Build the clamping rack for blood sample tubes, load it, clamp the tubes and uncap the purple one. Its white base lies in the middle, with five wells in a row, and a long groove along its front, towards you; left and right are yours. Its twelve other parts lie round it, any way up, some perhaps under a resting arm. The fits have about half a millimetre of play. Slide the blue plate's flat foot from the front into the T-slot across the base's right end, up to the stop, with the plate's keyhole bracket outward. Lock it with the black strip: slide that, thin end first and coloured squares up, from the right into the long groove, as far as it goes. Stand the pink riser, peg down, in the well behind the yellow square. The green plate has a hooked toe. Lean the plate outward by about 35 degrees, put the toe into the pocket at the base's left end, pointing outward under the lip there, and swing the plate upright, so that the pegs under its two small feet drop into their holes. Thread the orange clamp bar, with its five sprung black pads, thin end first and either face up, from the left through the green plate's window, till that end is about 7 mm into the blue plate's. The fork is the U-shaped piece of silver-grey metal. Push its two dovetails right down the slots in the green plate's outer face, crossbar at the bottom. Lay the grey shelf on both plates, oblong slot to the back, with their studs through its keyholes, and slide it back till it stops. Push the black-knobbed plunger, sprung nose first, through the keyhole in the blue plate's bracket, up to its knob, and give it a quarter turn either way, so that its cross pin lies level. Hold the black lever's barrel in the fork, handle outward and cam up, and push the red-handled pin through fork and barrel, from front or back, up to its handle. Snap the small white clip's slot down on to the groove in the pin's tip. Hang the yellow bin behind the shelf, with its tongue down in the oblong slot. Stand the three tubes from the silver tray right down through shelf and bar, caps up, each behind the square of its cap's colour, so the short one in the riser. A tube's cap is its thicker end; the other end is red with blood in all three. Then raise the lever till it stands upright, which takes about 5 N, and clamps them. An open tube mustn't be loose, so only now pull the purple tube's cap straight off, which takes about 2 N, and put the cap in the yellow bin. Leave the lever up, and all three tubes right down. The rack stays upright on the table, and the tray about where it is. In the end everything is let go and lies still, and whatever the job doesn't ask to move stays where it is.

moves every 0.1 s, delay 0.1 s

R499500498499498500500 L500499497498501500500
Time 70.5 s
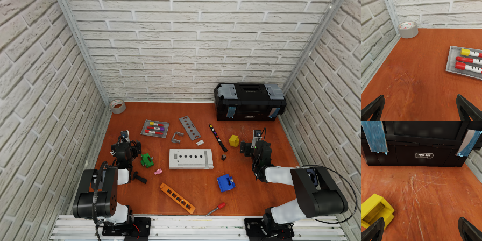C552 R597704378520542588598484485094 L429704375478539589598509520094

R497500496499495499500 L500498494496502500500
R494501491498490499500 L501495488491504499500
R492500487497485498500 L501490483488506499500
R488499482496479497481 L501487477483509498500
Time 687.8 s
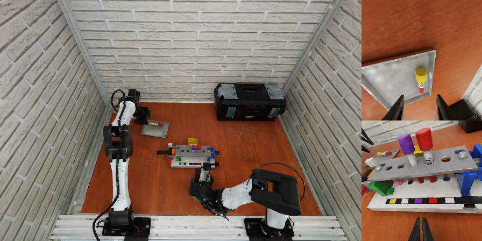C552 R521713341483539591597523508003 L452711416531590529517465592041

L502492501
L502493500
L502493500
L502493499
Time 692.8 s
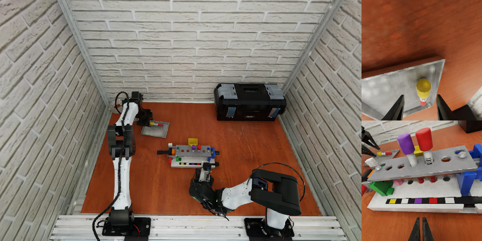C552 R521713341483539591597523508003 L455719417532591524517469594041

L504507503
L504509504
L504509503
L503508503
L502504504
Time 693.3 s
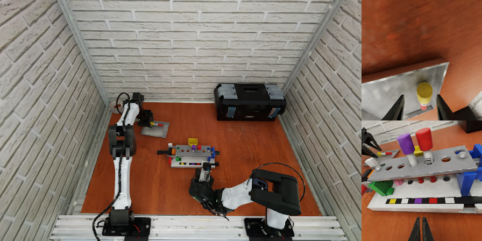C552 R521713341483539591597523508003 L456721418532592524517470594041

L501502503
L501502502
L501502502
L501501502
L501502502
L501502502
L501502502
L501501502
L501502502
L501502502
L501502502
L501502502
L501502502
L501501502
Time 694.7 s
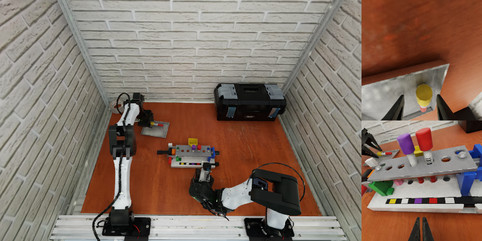C552 R521713341483539591597523508003 L456722418532592524516470594041

L501499502
L501499502
L501499502
L501499502
L501499502
L501499502
L501499502
L501499502
L501499502
hold
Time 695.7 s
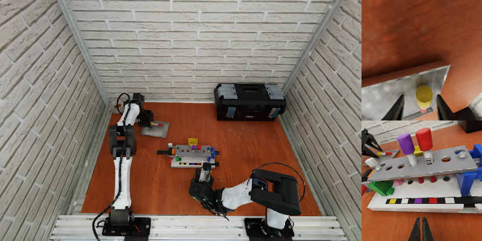C552 R521713341483539591597523508003 L456722418533591524516470594041

hold
hold
hold
L500499500500501500460
L500500500500501500460
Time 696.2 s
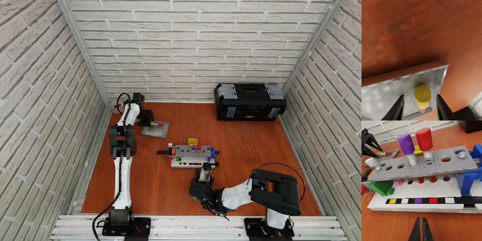C552 R521713341483539591597523508003 L456722418533591524516469594031

L500500499500500500480
L500501498499500500481
L500501498499500500481
L500501498
R504499499 L500498498500501500490
R508498498 L500495498501500500490
R512497497 L500487498503500500490
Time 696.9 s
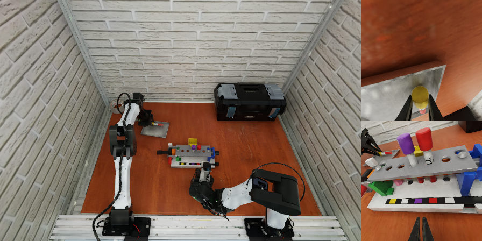C552 R521713341483539591597523508003 L456722419533591525516469594020

R515495497 L500480498505500500490
R514492497 L501471497507501501490
R513492498 L502463497509502501490
R508494499 L507458498512504504490
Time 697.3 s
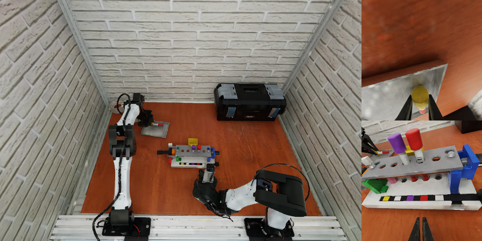C552 R526713340483539591597522508003 L456722418533591526516468593020

R504495500 L512454500514506507490
R501496500 L519456499517511511490
R501496500 L523460498518514515490
R501496500 L525464495518516518490
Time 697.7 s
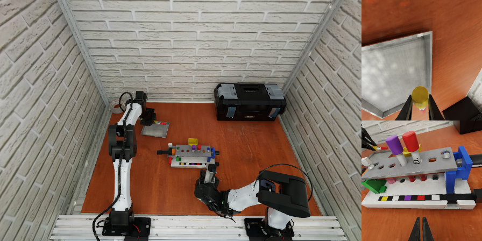C552 R527713339483539591597522508003 L462714417532590531524461589020

R501496500 L524465496519516519490
R501496500 L522464495520516520490
R501496500 L520462494521515520490
R500496500 L519460493522515520490
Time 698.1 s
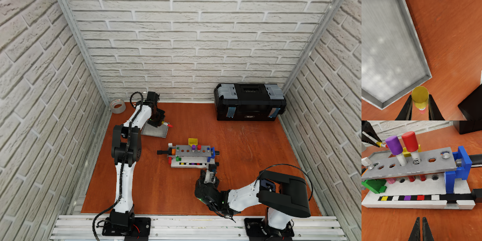C552 R527712339483539591597522508003 L474710413525590536546456578020

R500496500 L519459493523515520490
R500497500 L518458491524515520490
R500497500 L518458490524514520490
L516458488524514520490
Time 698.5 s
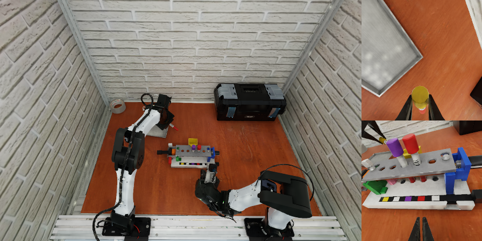C552 R527712339483539591597523508003 L484705407518587545565455561020

L516456487525513520490
L514456484525513520490
L514455483526512520490
L512454481527511519490
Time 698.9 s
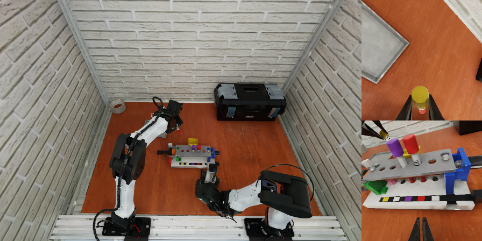C552 R527712339483538591597523509003 L493699399512582556582460541020

L511453479527511519490
L508453476527510518490
L506452475527509517490
L499460485523505513490
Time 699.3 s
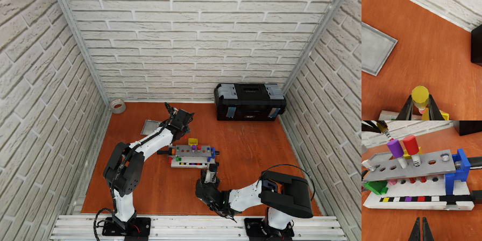C552 R527711339483538591597523509003 L500693389510572568593469520020

L497460484523504512490
L497461480523503513490
L494466482520502511490
L497462476521503510490
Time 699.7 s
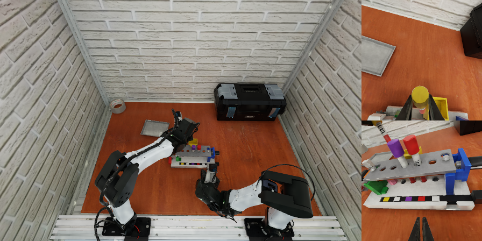C552 R527711339482538591597523509003 L503688381508563578598479507020

L493461474523503510490
L490466476521501510490
L491468474521501509490
L490470476521500508490
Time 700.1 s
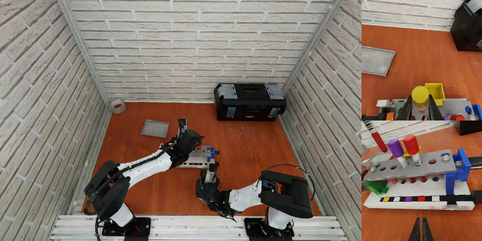C552 R527711339482539591597523509003 L505683372509552585599489496020

L487477481518499507490
L487483486516498505490
L487488491515497503490
L488492492512497502490
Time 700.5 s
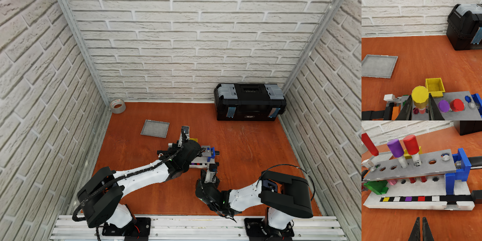C552 R527711339482539591597523509003 L505682365509543590600498490020

L490492496510497500490
L491489501509496498490
L491491502508496497490
L491495501507496498490
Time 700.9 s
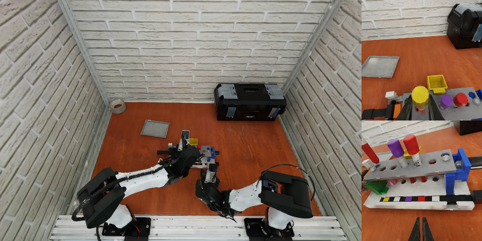C552 R527711339482539591597523509003 L505684363509539592599501490020

L491498500506497499490
L492500500505497500490
L492502501505497500490
L493501501504497500490
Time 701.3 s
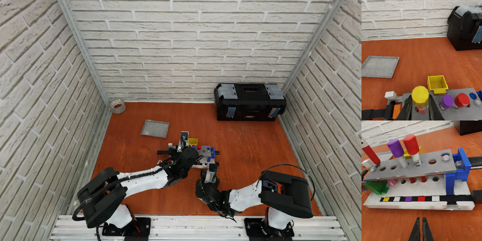C552 R527711339482539591597523509003 L504686363509537592600500490020

L492498501504497500490
L492495501504497500490
L492494500504497500490
L492494500504497500490
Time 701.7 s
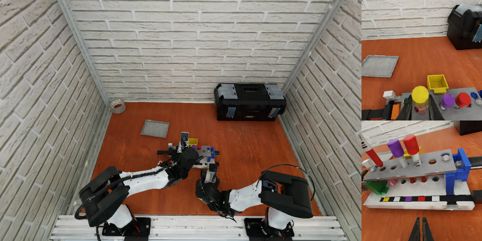C552 R527711339482539591597523509003 L504687363509537592600500490020

L492495500504497500490
L492495500504497500490
L491495500504497500490
L491495500504497501490
L491495500504497501490
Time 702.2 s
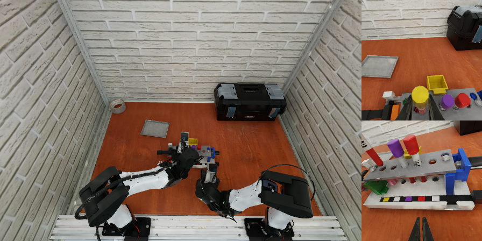C552 R527711339482539591597523509003 L505687363509537592600499490020

L491495500504497501490
L491495500504497501490
L491495500504497501490
L491495500503497501490
L491495500503497501490
L491495500503497500490
L491495500503497500490
L491495500503497500490
L491496500503497501490
L491495500503497500490
L492495500503497500490
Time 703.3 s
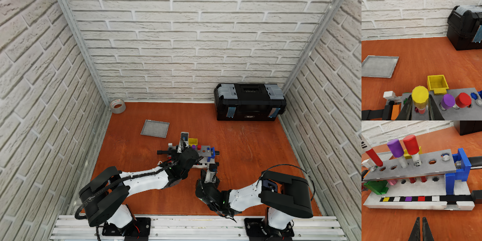C552 R527711339482539591597523509003 L504687363509537593600500490020

L493494500503497500490
L493494500503497500490
L493494500503497500490
L494494500503498500490
L494494500503498500490
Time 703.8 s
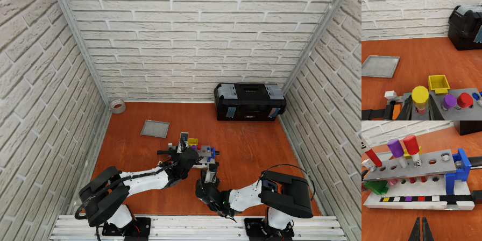C552 R527711339482539591597523509003 L504687363508536593600500491020

L494494500503498500490
L494494500503498500490
L494494500503498500490
L494494500503498500490
L495494500503498499490
L497493500503499499490
L498493500
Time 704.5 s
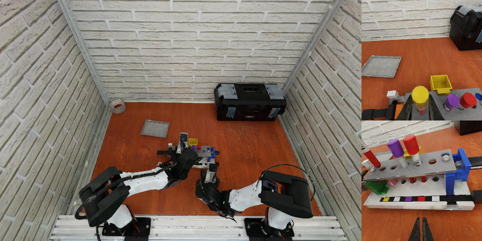C552 R527711339482539591597523509003 L503687363507535593600501492020

L499494500
L499494500
L499495500
L499495500
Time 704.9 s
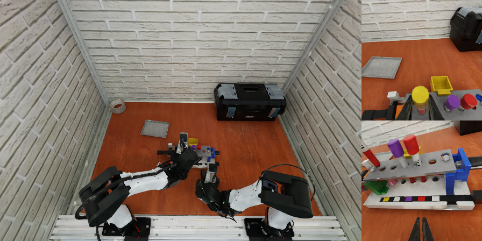C552 R527711339482539591597523509003 L503687363507534594600501492020

L499495500
L499497500
L499500500502500500490
L499502500503500501490
L500504500503500502490
L501503500
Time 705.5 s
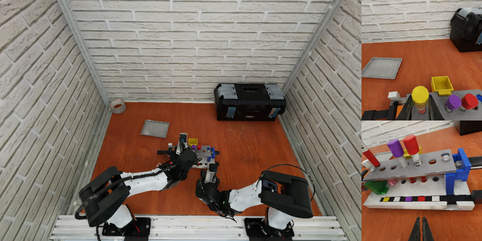C552 R527711339482539591597523509003 L502687363507533594600502492019

L502503500
L502505500
L502506500
L502507500
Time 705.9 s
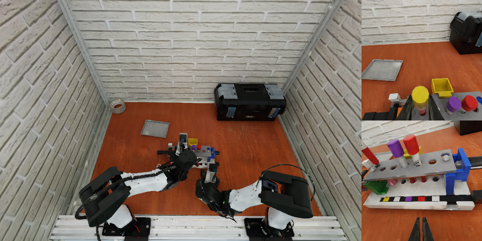C552 R527711339482539591597523509003 L502686363507531595600501493019

L502507500
L502507500
L502507500
L502507500
L502507500
L501506500
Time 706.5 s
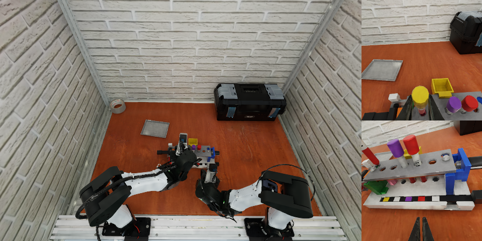C552 R527711339482539591597523509003 L502687363506531595600502493019

L501503499
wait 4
L500503500
L500505500500500499490
L500505501
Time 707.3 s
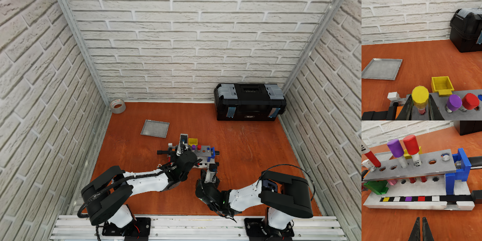C552 R527711339482539591597523509003 L503688363506531595600503492019

L501503501
hold
hold
hold
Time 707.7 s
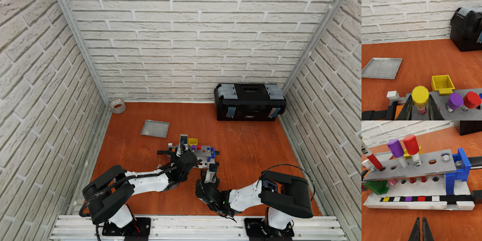C552 R527711339482539591597523509003 L503689363506531595600503492019

L501502501
L501505501499500498490
L501504501
L500503500
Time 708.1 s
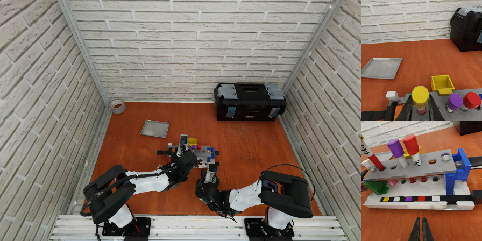C552 R527711339482539591597523509003 L503690363506531595600503492019

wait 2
L500503501
L501504501
L501504501
L501503500
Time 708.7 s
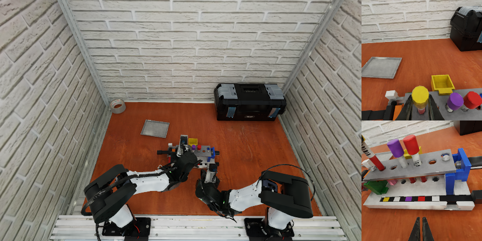C552 R527711339482539591597523509003 L503690363506532595600502493019

hold
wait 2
L499503500
L499505500
L499508500
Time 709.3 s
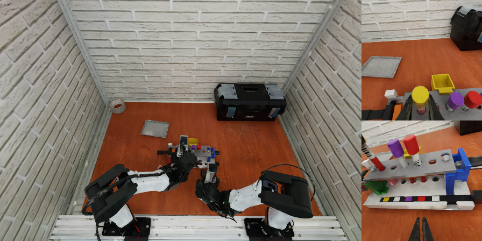C552 R527711339482539591597523509003 L503691363506531595600502493019

L499512499499501501490
L499516499
L499518498498501503490
L500517499
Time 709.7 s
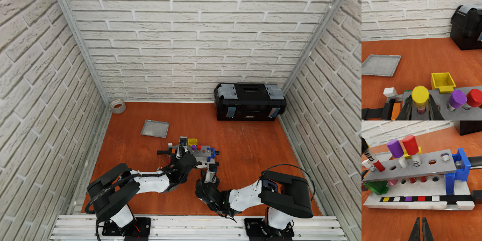C552 R527711339482539591597523509003 L503693363507531595600501493019

L499515499498501502490
L498514499498500503490
L498512499498500503490
L498514498498501503490
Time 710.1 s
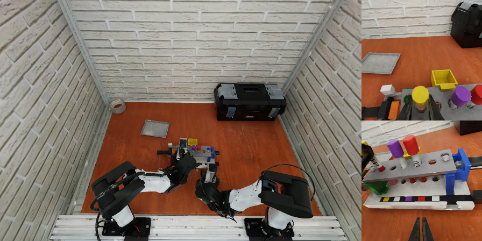C552 R527711339482539591597523509003 L503696363507531595600501493019

L497515499498501503490
L497514498498501503490
L498514498497501504490
L499512498497501504490
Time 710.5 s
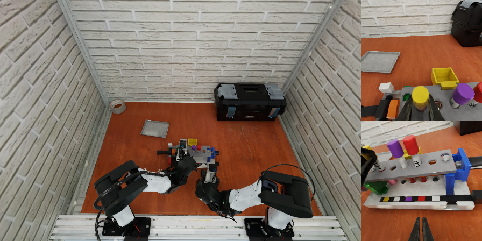C552 R527711339482539591597523509003 L503698363507531595600501493019

L498511498497501504490
L498510498497501504490
L498509498497501503490
L498509498497501503490
L498509498497501504490
L498509498497501504490
L498509498497501504490
L498509498497501504490
L498509498497501504490
L498509498497501504490
L498509498497501503490
L498509498497501503490
L498508498498501503490
L498508498498501503490
L498509498498501503490
L499508498497501503490
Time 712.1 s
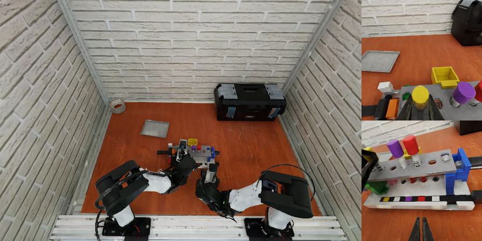C552 R527711339482539591597523509003 L503699363507531595600501492019

L499508498497501504490
L499508498497501504490
L498508498497501504490
L498508498497501504490
L499508497497501504490
L499508497497501504490
L498508498497501504490
L498508498497500504490
L498508498497500503490
L499507499498501503490
L498506501498500503490
L499504502498500502490
L500503502
L500502504498501501490
L500501504
L501500504498500500490
L501500504
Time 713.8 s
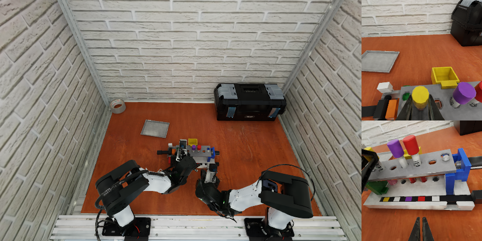C552 R527711339482539591597523509003 L503699363507531595600500492019

L500500504
L500500503
L500500503
L500500503
L500500503
L500500503
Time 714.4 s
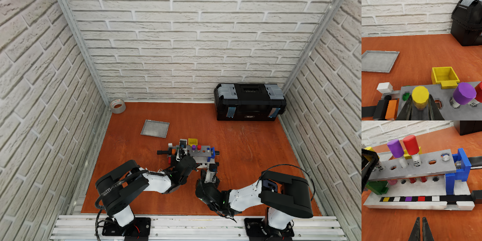C552 R527711339482539591597523509003 L503699363507532595600501492019

L500500503
L499500502
L499500502
L499500502
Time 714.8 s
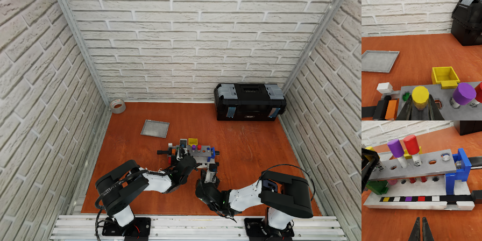C552 R527711339482539591597523509003 L503699364507532594600501492019

L499500500
L499500498
L499499498500500500533
L499500499500500500533
L500499499500501500527
L500496500
L500495500502500498500
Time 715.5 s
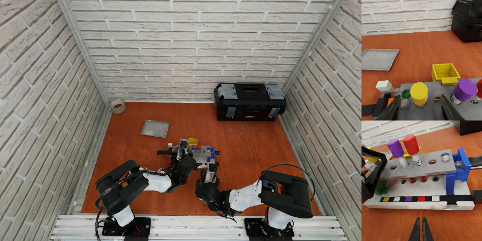C552 R527711339482539591597523509003 L503701363507534594600502491051

L500494500503499498500
L500493497503499498500
L500492494503499498500
L499489488503499498500
L497486482503498497500
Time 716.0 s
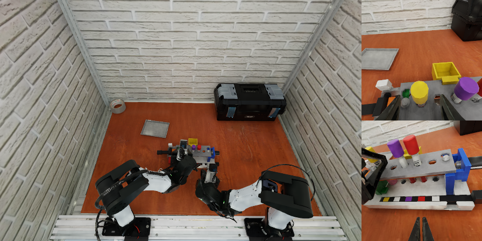C552 R527711339482539591597523509003 L503701363507535593600503491051

R499500501500499498500 L497478479504498496500
R498500501500497497500 L496472479504497496500
R497499502499494492500 L494471485504498496500
R495499502499490488500 L492473490503499498500
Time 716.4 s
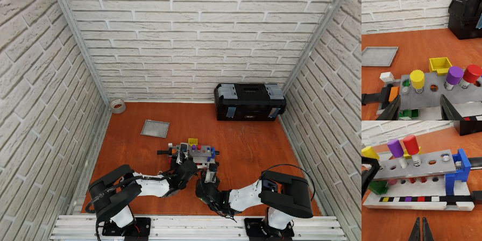C552 R527711339482539591597522509003 L503698357509536593599503489051

R492498502499486484500 L489479496503503499500
R490499502499483480500 L487483499502508500500
R489500502499481477500 L485490501501515501491
R488500502499480476500 L485493505501521502491
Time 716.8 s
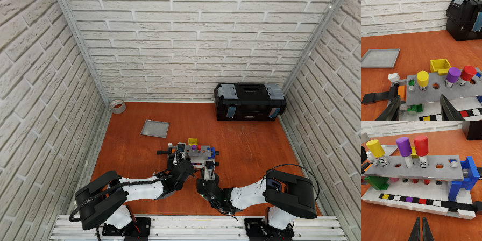C552 R526711341479542588598509519003 L499695355513536592599502485049

R486498502499480476500 L488494505501527502494
R485498502499479476500 L494492505502531501500
R485498501499479475500 L498489504503534500500
R486499501499479475500 L501488502504536500500
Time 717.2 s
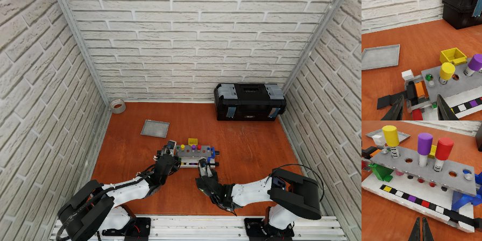C552 R524710342474548584593488535003 L489699358526544586595505469042

R487499501499479475500 L501489500504538501500
R488499501499479475500 L501491498504539501500
R488499501498479475500 L501493496503539502500
R488498500498478476500 L502492497504540502500
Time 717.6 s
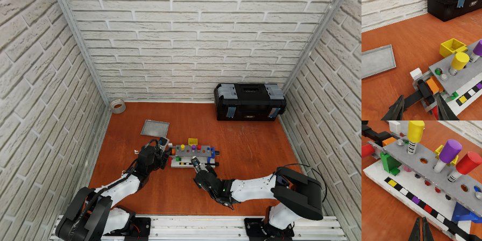C552 R521710343472555579580469551003 L482701361547549574584503445042

R488498500498478476500 L502491499504540502500
R489499499498479476500 L500491499505540502500
R489499500499479476500 L498493497505539502500
R490500500499479475500 L496495496504539501500
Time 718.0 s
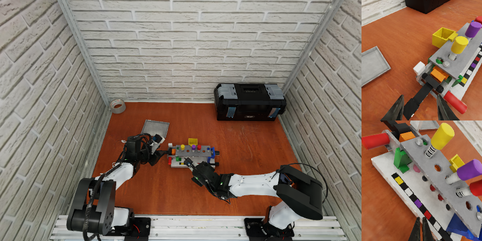C552 R518709345471562573561454564003 L477702363565553555564501423042

R492503500498479475500 L494497494503538501500
R492506500497479474500 L492499493503537501500
R492512502497481476500 L491500490502535500500
R493516502497484479500 L492500487501532500500
